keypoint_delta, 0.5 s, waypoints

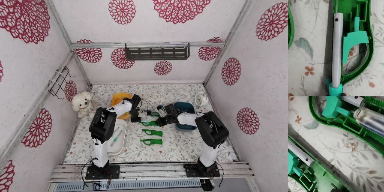R 99 865 448, -62 76 20, 74 48 48, 0. L -34 851 458, 30 96 0, 3 -1 -100, 11. Camera 880, 0 77 64, 100 0 0

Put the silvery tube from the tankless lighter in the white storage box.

R501501499501502501501501501 L500462505500500511500500490
